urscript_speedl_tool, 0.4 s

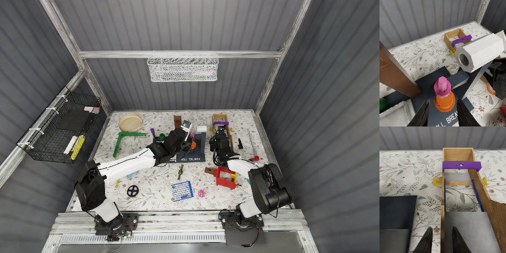R 160 782 525, 1 53 85, 100 0 -1, 24. L -13 679 473, 41 52 75, 88 1 -48, 33. Camera 894, -1 78 63, 100 1 0

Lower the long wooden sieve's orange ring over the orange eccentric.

speedl(in_tool([0.000, 0.000, 0.000, 0.00, 0.00, 0.00]), a=5) # right
rq_move(187) # right
speedl(in_tool([0.001, 0.001, 0.000, 0.00, 0.01, 0.00]), a=5) # left
rq_move(160) # left
